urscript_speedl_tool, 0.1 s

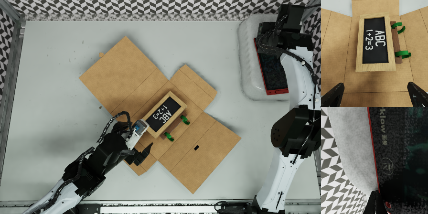R 372 765 465, 2 81 59, -2 59 -81, 0. L -62 763 100, 51 68 53, 71 1 -70, 91. Camera 851, 1 97 25, 100 -1 0

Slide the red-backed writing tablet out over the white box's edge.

speedl(in_tool([-0.001, 0.018, -0.010, -0.05, 0.00, 0.03]), a=5) # right
rq_move(255) # right
speedl(in_tool([0.000, 0.000, 0.000, 0.00, 0.00, 0.00]), a=5) # left
rq_move(0) # left
